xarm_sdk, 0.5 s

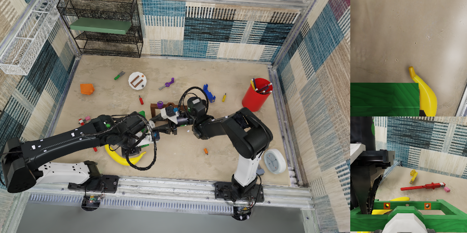R 212 66 170, -24 97 -5, 97 24 9, 36. L 131 123 125, 16 -25 -95, -97 -23 -11, 14. Camera -184 -28 946, 49 1 -87, 6 -100 2
right.set_servo_cartesian([211.8, 66.1, 170.2, 119.0, -83.9, 165.0])
right.set_gripper_position(339)
left.set_servo_cartesian([130.8, 122.6, 125.1, -173.6, -16.1, -78.4])
left.set_gripper_position(131)

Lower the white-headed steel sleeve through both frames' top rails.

right.set_servo_cartesian([213.8, 54.1, 177.7, 123.6, -83.6, 160.4])
right.set_gripper_position(0)
left.set_servo_cartesian([130.3, 122.0, 125.3, -173.5, -16.4, -78.5])
left.set_gripper_position(0)
